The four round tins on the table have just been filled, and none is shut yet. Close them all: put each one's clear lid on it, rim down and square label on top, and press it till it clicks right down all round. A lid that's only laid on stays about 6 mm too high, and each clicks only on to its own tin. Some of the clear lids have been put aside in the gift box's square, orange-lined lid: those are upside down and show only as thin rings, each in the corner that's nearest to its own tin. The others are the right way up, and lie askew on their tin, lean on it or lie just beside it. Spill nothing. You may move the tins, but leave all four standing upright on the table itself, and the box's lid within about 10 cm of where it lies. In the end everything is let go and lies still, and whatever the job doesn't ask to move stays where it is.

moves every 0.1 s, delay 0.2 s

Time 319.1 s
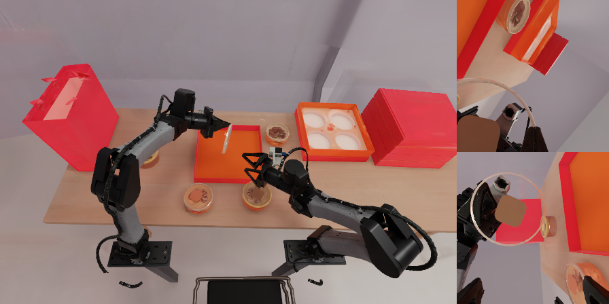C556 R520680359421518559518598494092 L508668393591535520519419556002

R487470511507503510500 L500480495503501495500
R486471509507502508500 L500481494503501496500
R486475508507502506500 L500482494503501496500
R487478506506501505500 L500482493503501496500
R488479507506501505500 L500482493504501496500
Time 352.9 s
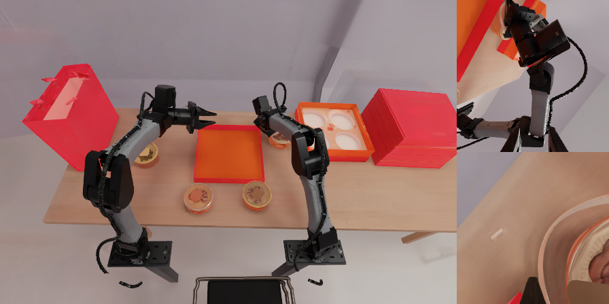C556 R554717432523582552570523432000 L495663395593529522513417554027

R501491500
R501496501
R501501500
hold
hold
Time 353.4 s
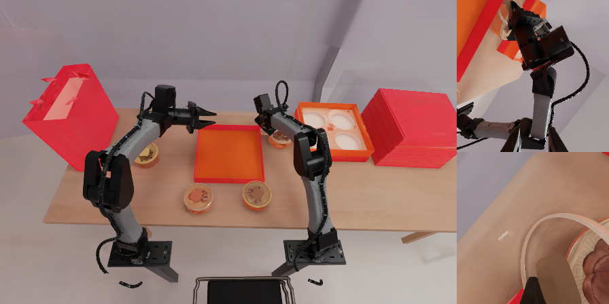C556 R554713432523581554570525433000 L495663395593529522513417554027

hold
hold
hold
hold
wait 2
R499496500
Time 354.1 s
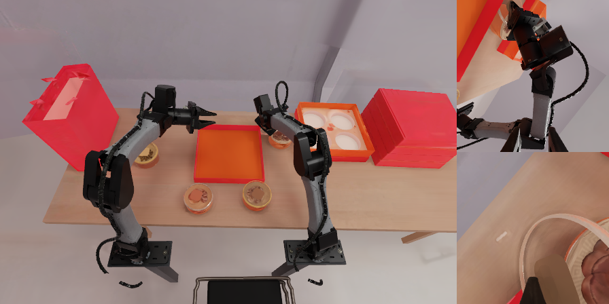C556 R554714432524581554569525433000 L495663395593529522513417554027

R498493500
R498482501
R497472501
R498464497503499504527
R501463491506498507527
R506470479509497512517
R509478474512496517500
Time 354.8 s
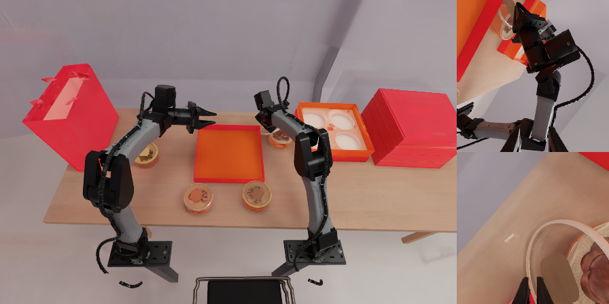C556 R555706430523580556569527433026 L495663395593529522513417554027

R509485475515496520500
R504485481517495522500
R495486495516495518500
R491488500516494518500
R491492501517493518500
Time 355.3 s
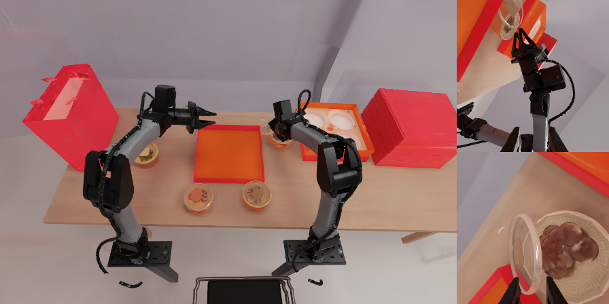C556 R564702417510577563563544436026 L495663395593529522513417554027

R492496499512494515500
R493497502512495514500
R489494507513494514500
R490499504513494513500
R491497505510495510500
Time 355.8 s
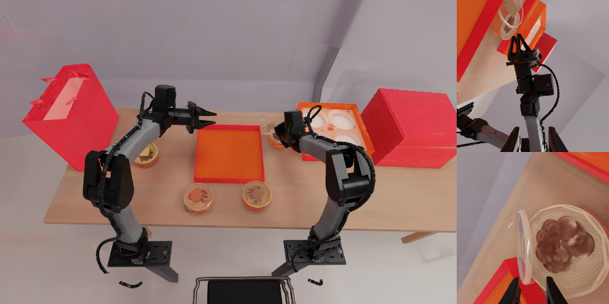C556 R565703414497569573556561444026 L495663395593529522513417554027

R491494507510496509500
R491493507510495509500
R492498504509496510500
R494501503508496510500
R493499504508496509500
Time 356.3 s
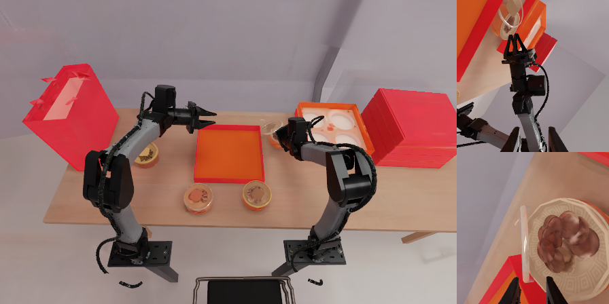C556 R565706413489561578550571451026 L495663395593529522513417554027

R492497505507495507500
R492497505505496505500
R492498505503496503500
R492500504501496503500
R493502503500496502500
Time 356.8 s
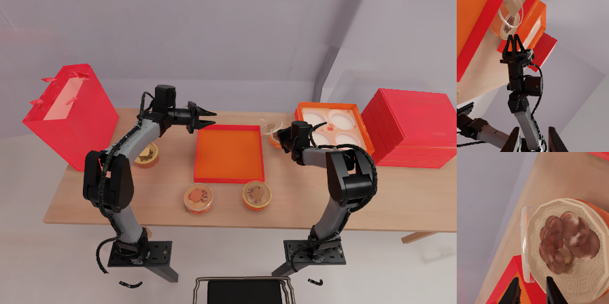C556 R565705413485556582546577456026 L495663395593529522513417554027

R493502502500496502500
R493502503500497502500
R493503503500497502500
R493502503500497502500
R493502503500497502500
R493502503501497502500
R493502503500496502500
R493502503500496502500
R493503502500496502500
R494503503500497502500
R494503503500497502500
R494503502500497502500
R494503502500497501500
R494503503500497501500
R493503503500497502500
R493503502500496502500
R493503502500496502500
R493503502500496502500
R494503502500497501500
R494503503500497501500
R494503503500497501500
R493503502500496502500
R492504505500496502500
R492506508500496502500
R492507511501496502500
R492508513501496503500
R491507515501496503500
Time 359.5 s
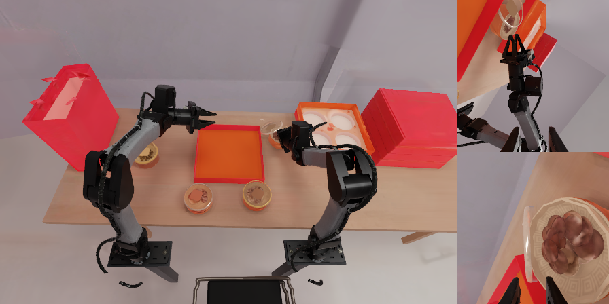C556 R565705413485556582545577456026 L495663395593529522513417554027

R491504517502496503500
R491503518502496503500
R491504517502495503500
R492505514501496503500
R492505513501496503500
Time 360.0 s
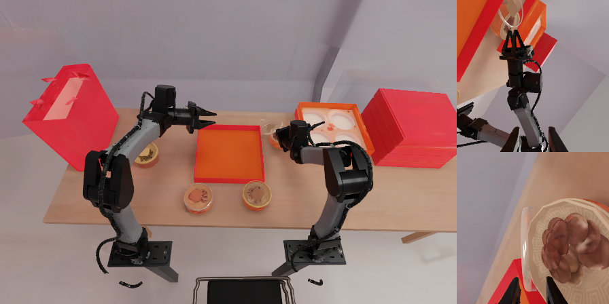C556 R564708416483555582545578456026 L495663395593529522513417554027

R492505514501496503500
R492505513502496503500
R493504511501496503500
R493503509501496502500
R493502508501496502500
